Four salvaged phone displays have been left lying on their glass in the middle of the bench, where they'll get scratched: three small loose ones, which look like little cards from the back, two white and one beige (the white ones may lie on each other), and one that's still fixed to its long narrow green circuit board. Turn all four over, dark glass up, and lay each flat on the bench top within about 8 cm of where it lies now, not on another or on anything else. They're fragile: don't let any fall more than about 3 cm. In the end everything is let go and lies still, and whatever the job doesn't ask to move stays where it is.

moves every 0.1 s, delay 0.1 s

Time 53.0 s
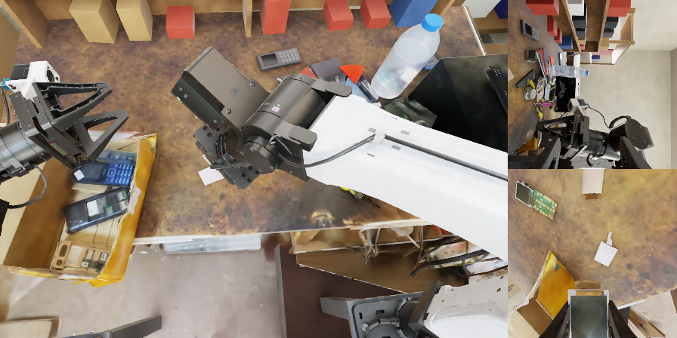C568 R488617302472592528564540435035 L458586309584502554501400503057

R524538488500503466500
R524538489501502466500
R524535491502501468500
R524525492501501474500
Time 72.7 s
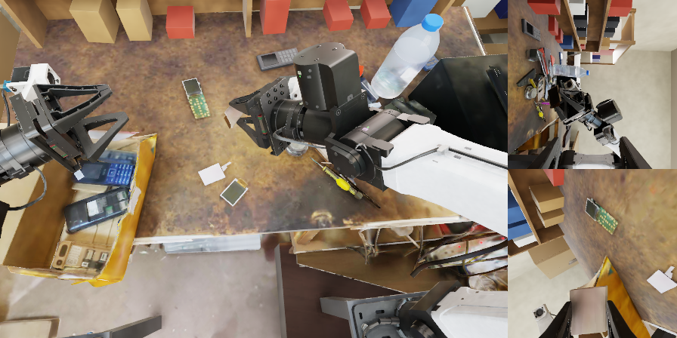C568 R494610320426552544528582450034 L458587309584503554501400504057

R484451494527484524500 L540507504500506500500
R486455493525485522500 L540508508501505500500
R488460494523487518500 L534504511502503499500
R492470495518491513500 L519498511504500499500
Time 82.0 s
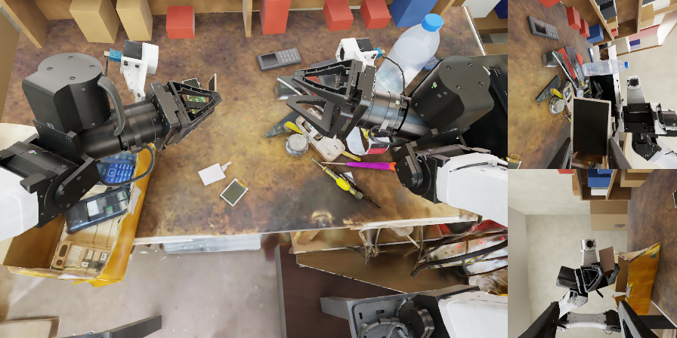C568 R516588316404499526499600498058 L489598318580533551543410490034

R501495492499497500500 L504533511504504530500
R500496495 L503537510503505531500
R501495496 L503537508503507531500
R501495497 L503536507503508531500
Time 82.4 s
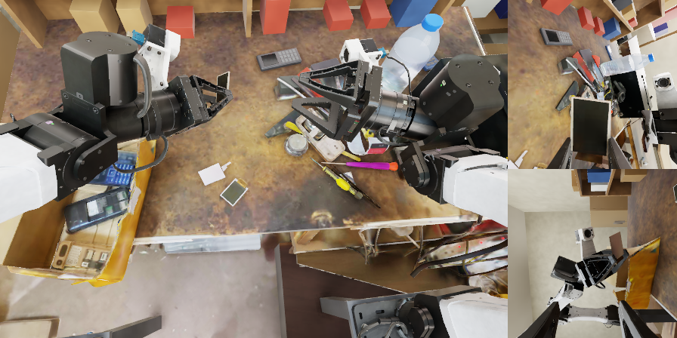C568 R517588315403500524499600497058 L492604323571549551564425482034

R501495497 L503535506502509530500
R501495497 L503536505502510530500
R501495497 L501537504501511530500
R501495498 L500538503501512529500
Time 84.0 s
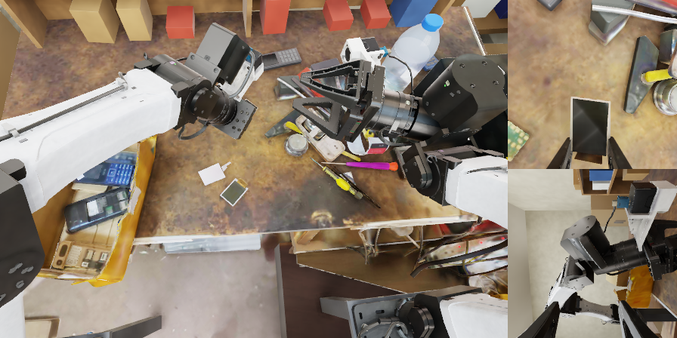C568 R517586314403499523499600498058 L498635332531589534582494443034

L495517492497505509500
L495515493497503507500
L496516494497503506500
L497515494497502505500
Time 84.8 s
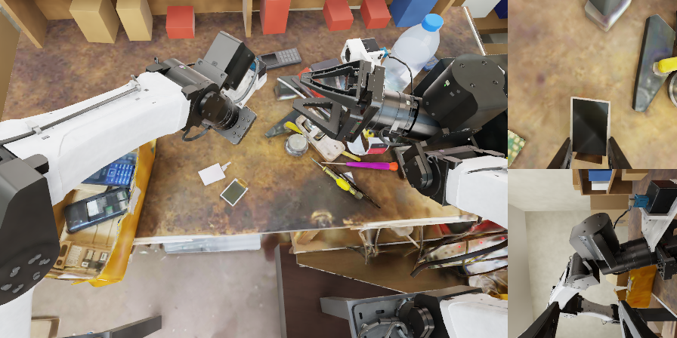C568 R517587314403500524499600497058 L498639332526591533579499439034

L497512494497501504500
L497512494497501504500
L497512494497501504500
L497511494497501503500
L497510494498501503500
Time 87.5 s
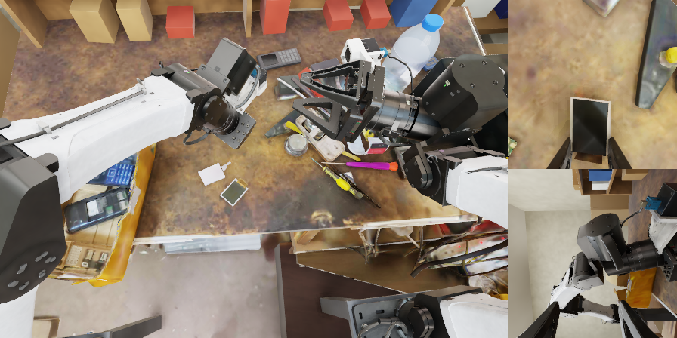C568 R517587314403500524499600497058 L497642330524592530578500438034

L500502500
L500504501
L501505501
L501507501
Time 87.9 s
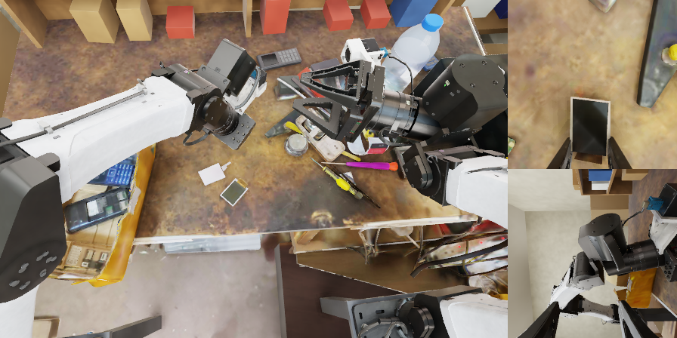C568 R517587314403500524499600497058 L497643330524593530578500438034

L501508502
L501509502
L501510502
L501510501
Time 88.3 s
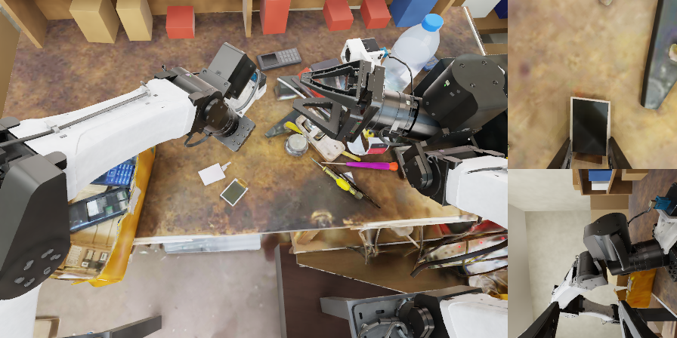C568 R517587314403500524499600497058 L497645330523593529578500438034

L501512501
L500515500
L499518498
L500500500500500500500
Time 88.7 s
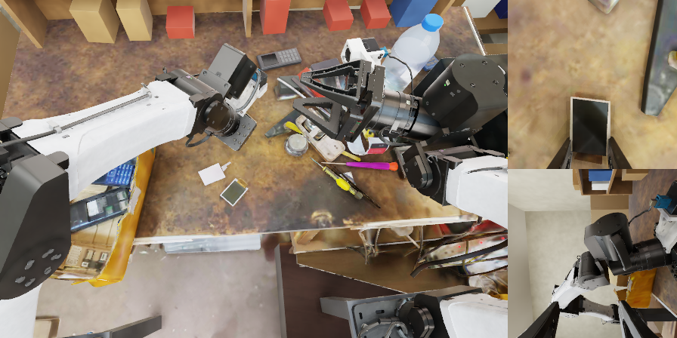C568 R517586314403500524499600497058 L498645331525592532578501438034

L500500500
hold
hold
L499501499500500500516
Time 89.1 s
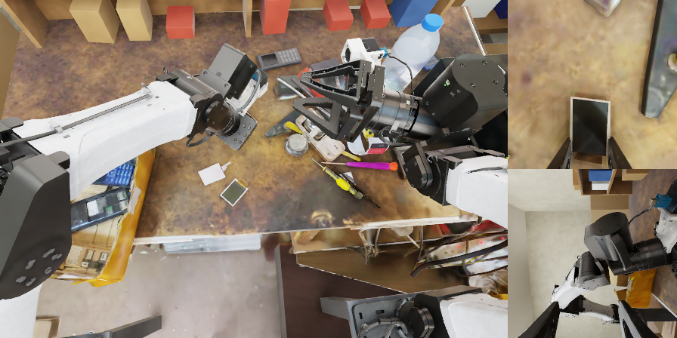C568 R517586314403500524499600497058 L498645331525591532578501438034

L500501500500500500516
L499501500500500500510
hold
hold
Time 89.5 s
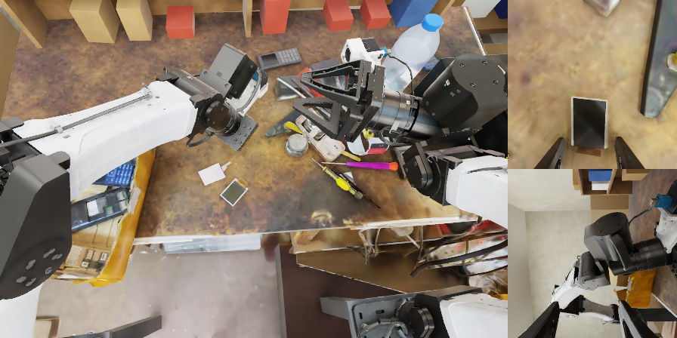C568 R517586314403500524499600497058 L498645331525591532578501438049

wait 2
L499500500
L498490496499503502500
L496480493498506503500
L490473482496511506512
L487466473495515507512
L483466465495518507507
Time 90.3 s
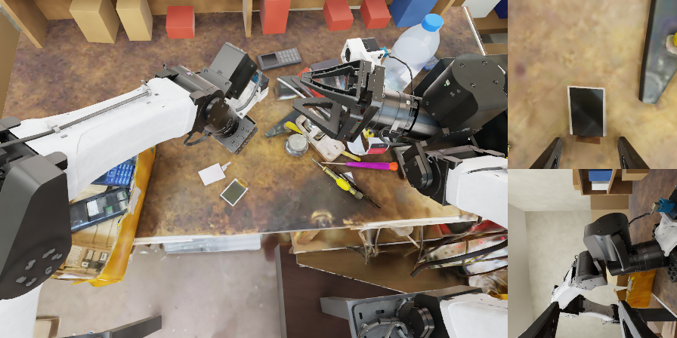C568 R517586314403500524499600497058 L496645328521594526574502433058

L483465462496518506500
L487472467497515503500
L490483469496515503500
L492491472496514502500
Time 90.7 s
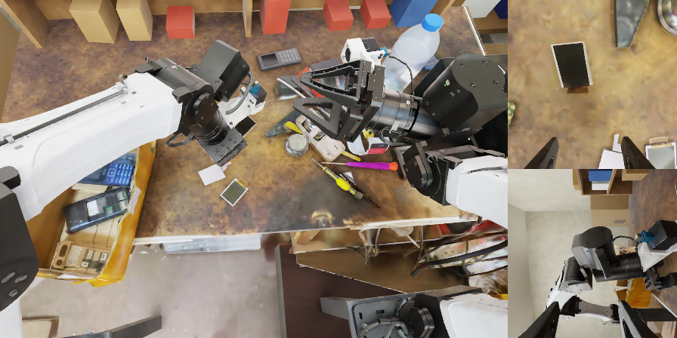C568 R517586314403500524499600497058 L490639319516597519563505422061

L493494474496513501500
L495491477497511500500
L500485486499508498500
L502485489499507497500
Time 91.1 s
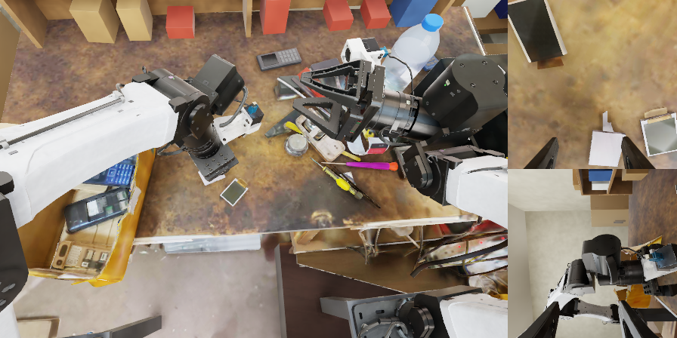C568 R517586314403500524499600497058 L486642312513599512553503416061

L503487491499507497500
L502490490499507498500
L501492490498507498500
L501492490498506498500
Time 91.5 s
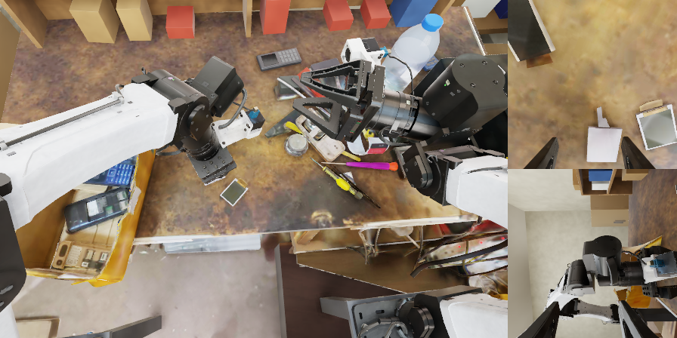C568 R517586314403500524499600497058 L486642311513599510548503412061

L502493492499504497500
L502496493499502497500
L503495494499501497500
L504492496500501496500
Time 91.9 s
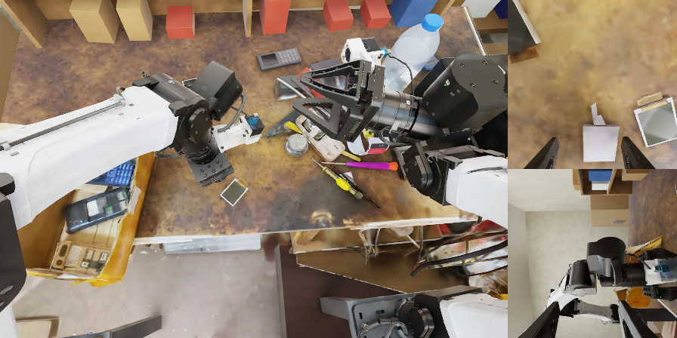C568 R517586314403500524499600497058 L485644309512599508545502411061

L505490497500501496500
L505490497500501496500
L505490497500501496500
L505490498500501496500
L505490498500500496500
L505490498501500496500
L505490498501500496500
L505490498500500496500
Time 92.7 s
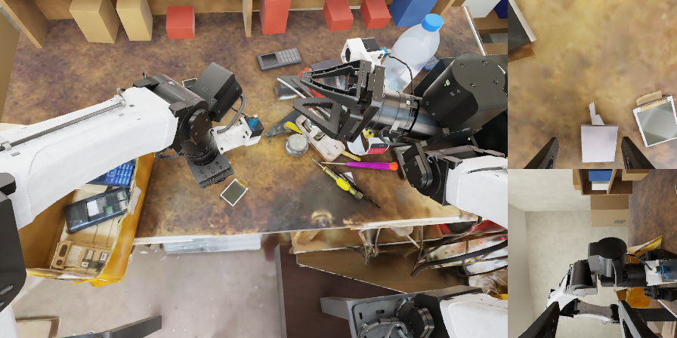C568 R517586314403500524499600497058 L485644309512599507545501411061

L505489498501500496500
L505489498501500496500
L505489498501500496500
L505488498501500496500
L505488499501500496500
L505488499501500496500
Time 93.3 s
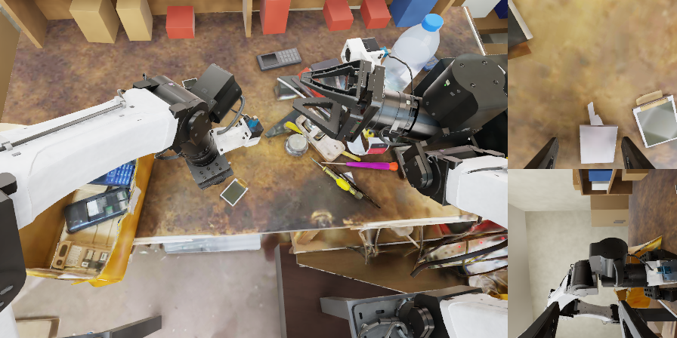C568 R517586314403500524499600497058 L485645308512599507545501411061

L505488500501500496500
L505488500501500497500
L505488500501500497500
L505488500501500497500
L505488500501500497500
L505488500501500497500
L505488500501500497500
L504488500501500497500
L504489501502500497500
L503493502
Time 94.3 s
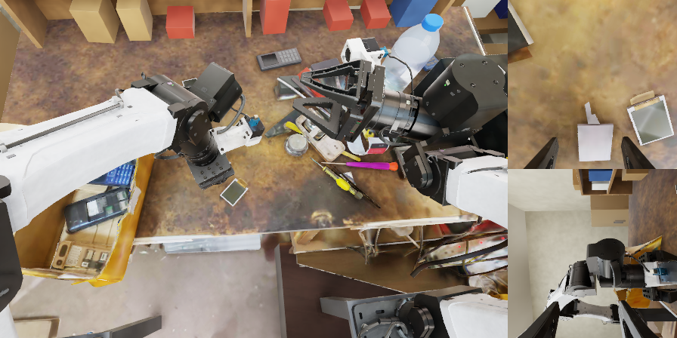C568 R517586314403500524499600497058 L486643308514599507544501410061

L501497501
hold
hold
L500502498499500500492
L500505497499500500492
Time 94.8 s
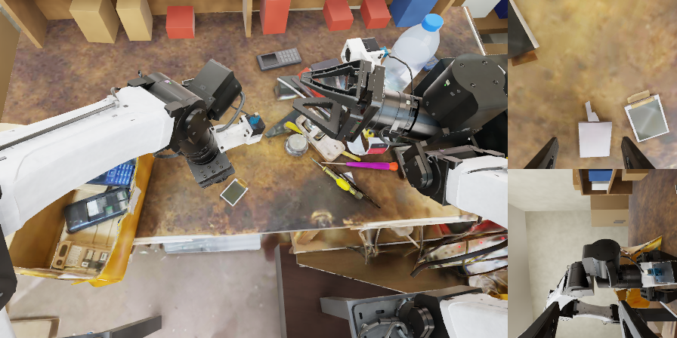C568 R517586314403500524499600497058 L486642308515599508544501410060

L500507495498500501495
L500510494
L500511495
L499512496
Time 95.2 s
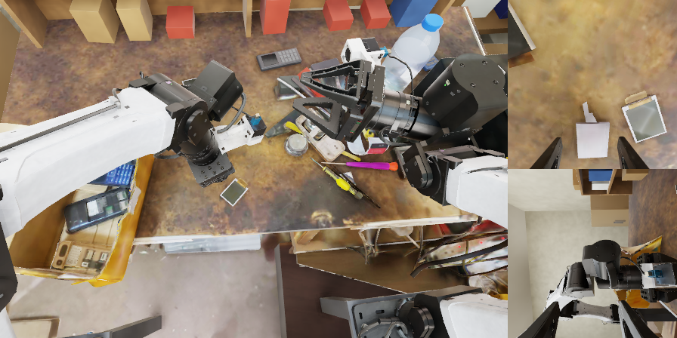C568 R517586314403500524499600497058 L486642308515599508544500410054

L499512498
L498513498
L498515497
L497517497497499502500
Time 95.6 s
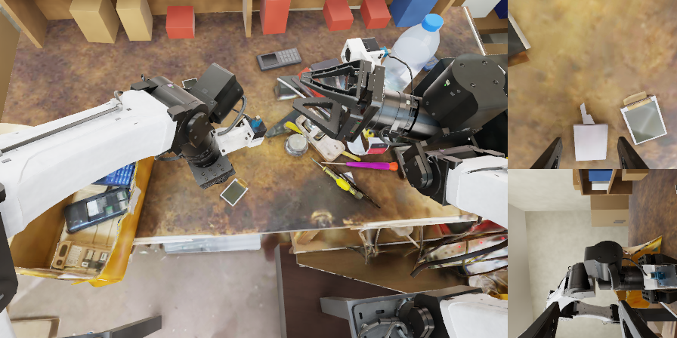C568 R517586314403500524499600497058 L486643307515599508543501410054

L498517497497499502500
L498518497497499502500
L497521496496499503500
L496523495495499503500
L496525494495499504500
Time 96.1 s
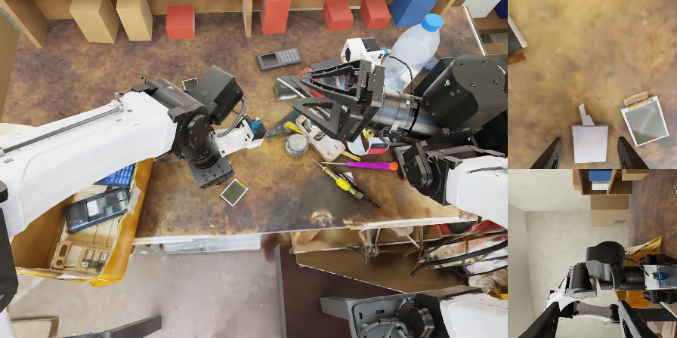C568 R517586314403500524499600497058 L486644307514599507543500410054

L496525494495499504500
L496524494495499504500
L495524495495499503500
L500500500500500500500
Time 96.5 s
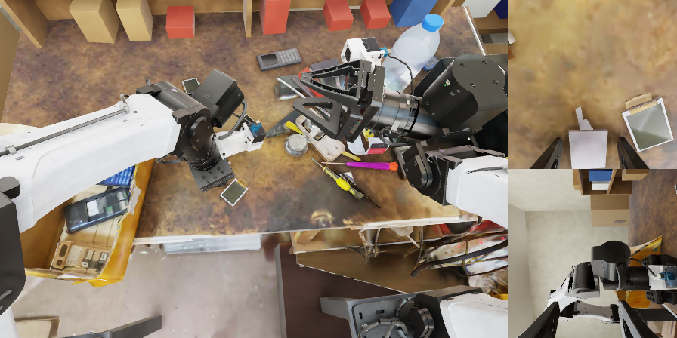C568 R517586314403500524499600497058 L486645307513599506543500410054

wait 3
L499505500500500500478
L499508501500500500478
L499508501500500500488
L499508500
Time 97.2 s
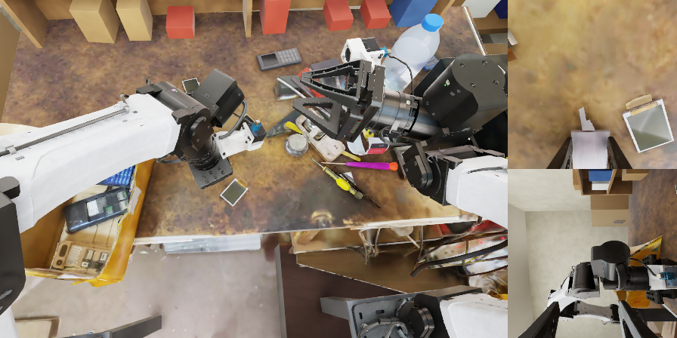C568 R517586314403500524499600497058 L486645307514599506543500410034

L498505500
L498501499
L498499499
L498496499
L498489500500498499500
L499482501501495497500
L500474503502489492500
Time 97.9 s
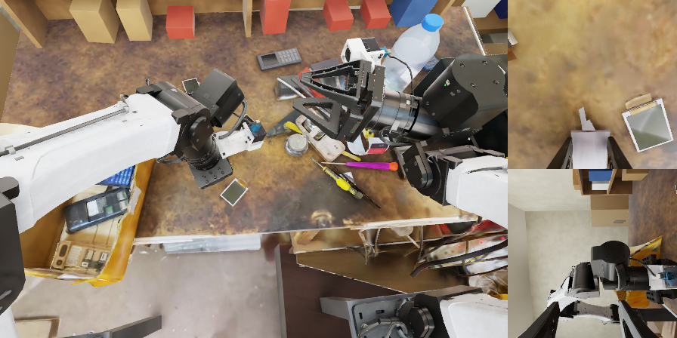C568 R517586314403500524499600497058 L486645307514599507544500410034

L499471504502483487500
L498473502500480484500
L497477504499478483500
L498479508499477481500
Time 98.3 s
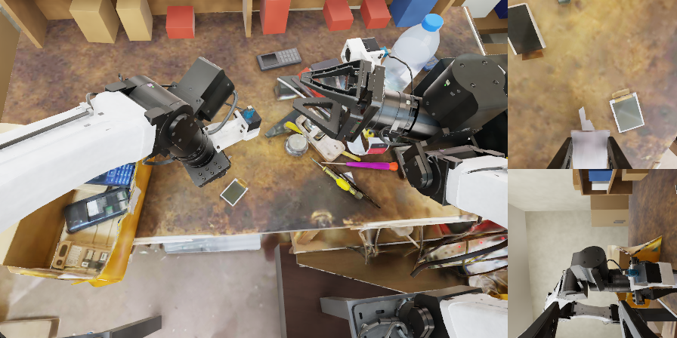C568 R517586314403500524499600497058 L487635306524596511554496416034

L499479509499476480500
L500477510499477479500
L501475511499477478500
L501475513499478477500
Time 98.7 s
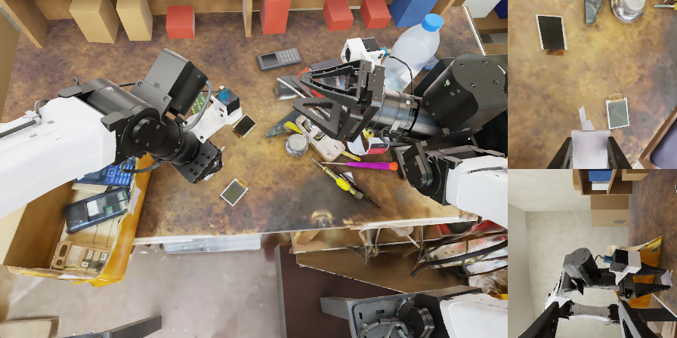C568 R517586314403500524499600497058 L486629306538591516569484430034

L501476513498479476500
L501476513498480476500
L501476514497481475500
L501474514497482475500
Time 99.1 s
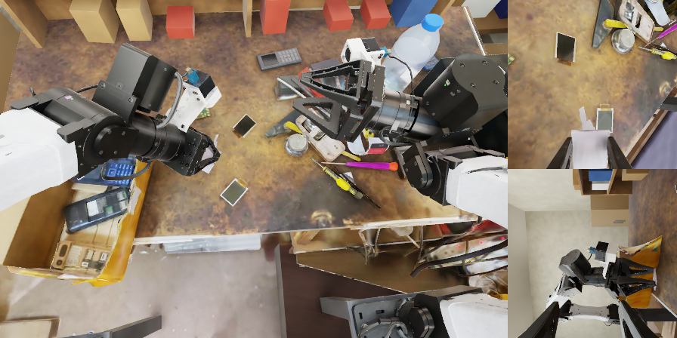C568 R517586314403500524499600497058 L485622307552583523577467445034

L501473515497483474500
L501473515496484473500
L501473515496485473500
L501473516496486472500
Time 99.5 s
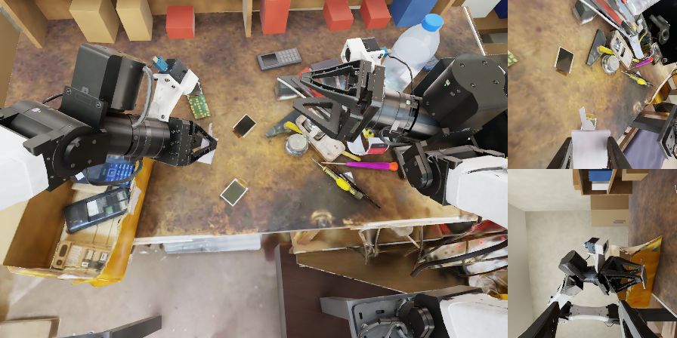C568 R517586314403500524499600497058 L484616309565571528575447461034

L501472516496487472500
L501471516495489472500
L500470516495490471500
L500470515495492471500
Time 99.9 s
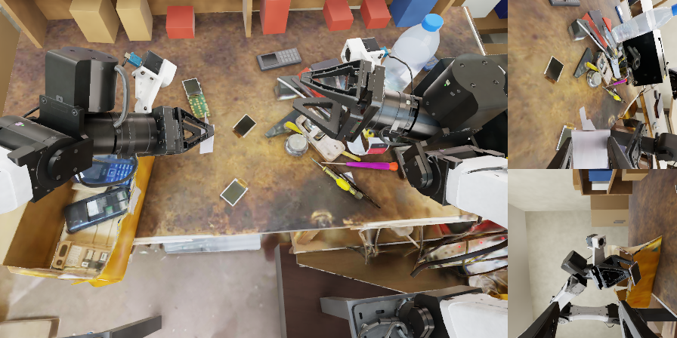C568 R517586314403500524499600497058 L484611312576556533564427476034

L500470514495493471500
R486502499 L501469513495495471500
R472503498 L501469513495497471500
R460506497 L501473512495499473500
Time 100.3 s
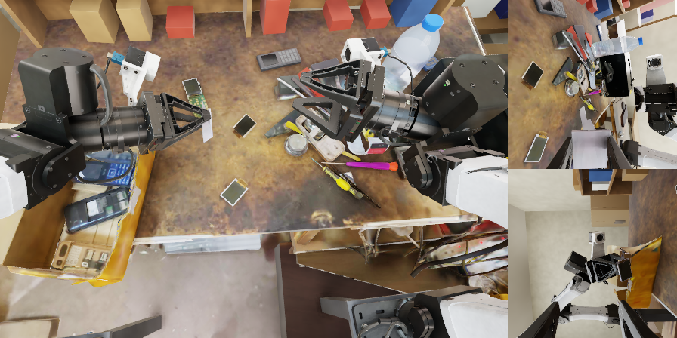C568 R516586314403500523499600498058 L484604315586538535544411488034

R457510499 L501479512494500476500
R463514504499503499500 L501486510494501480500
R478511507499504499500 L499491507497501486500
R482509507500504499500 L499492506497501488500
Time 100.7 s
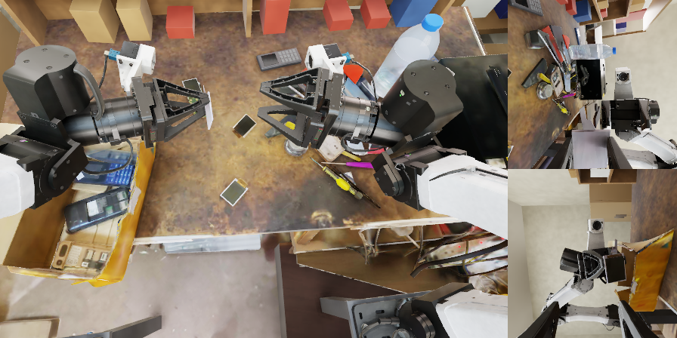C568 R503588311402500520499600497058 L486598317592521533524403495034

R483508506501504500500 L498493506498501489500
R480510503 L498496507497502489500
R481511502 L497499507497501490500
R488508503 L496501506498500493500
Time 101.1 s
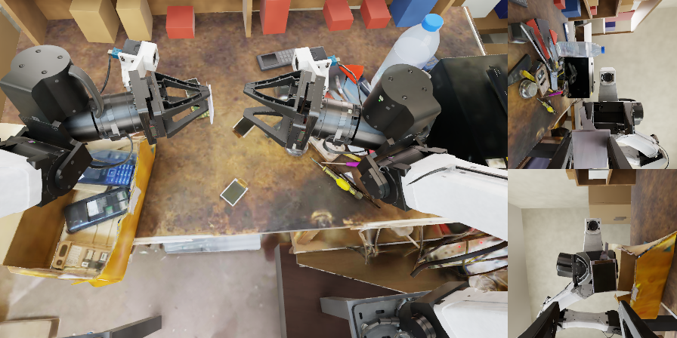C568 R498590312402500522499600497058 L487595317594512530513401498034

R490506504 L497500505499500494500
R490506503 L497500505499501494500
R488508502 L497501506498501494500
R488509501 L497502506498501495500
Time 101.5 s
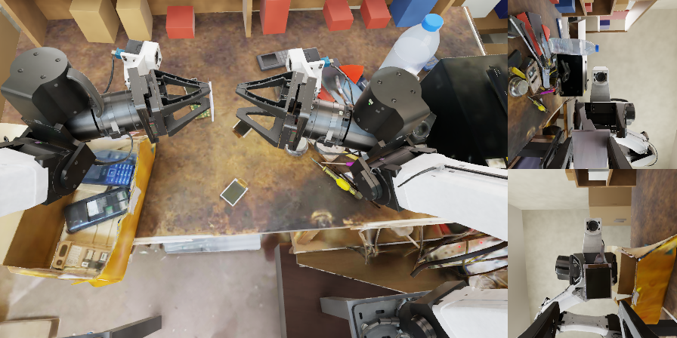C568 R495590312403500523499600498058 L487594317596507528507400501034

R491508501 L498500506499500495500
R494506501 L499498507500500495500
R495506501 L498499507500500496500
R495506501 L498500507
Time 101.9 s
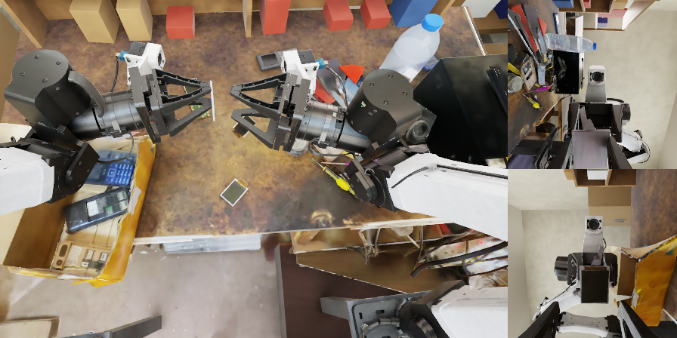C568 R494591312403500524499600498058 L488593317596505526504400505034

R495506501 L498499507
R495507501 L497500507503499499500
R495507500 L497500508503498499500
R495507500 L497500508503498499500
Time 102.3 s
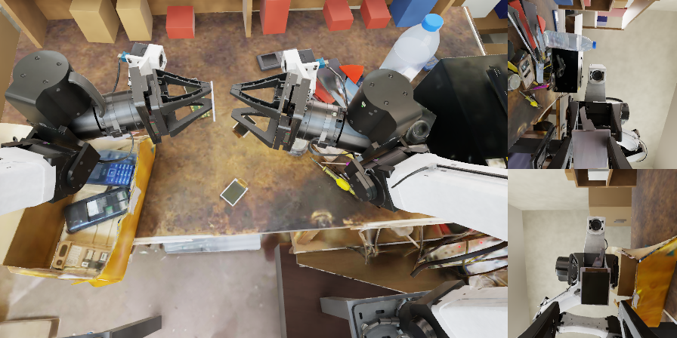C568 R494591312403499524499600498058 L488593317597504525503400506034

R495507500 L497500508503498499500
R495507500 L497500508503498499500
R496507500 L497500508503498499500
R497506500 L497501507502498499500
R498503501 L497500506
L498499504
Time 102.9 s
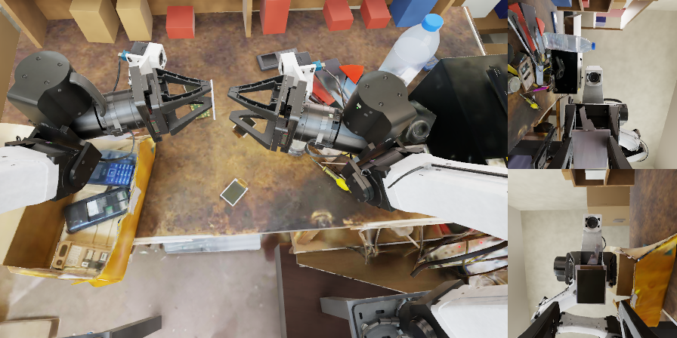C568 R493592312403500524499600497058 L488594318597503526502400504034

L498499503
L498500503
L498500503
L498500503
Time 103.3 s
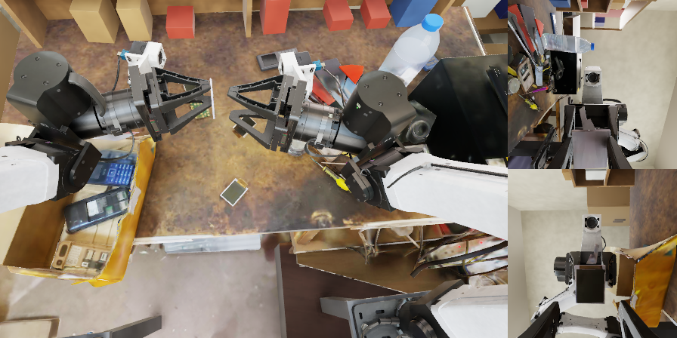C568 R493592312403500524499600497058 L488593318597502526502400504034

L498501503
L499501502
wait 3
R498500498
R496500496
R492500495
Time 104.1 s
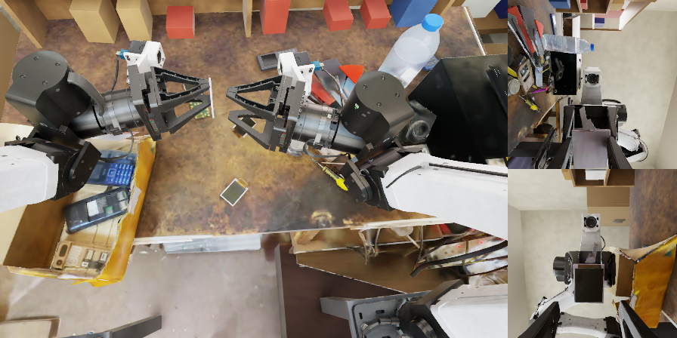C568 R492593312403500524500600498058 L487593319596502526501400504034

R491500496
R493500498
R493500500
R493501501
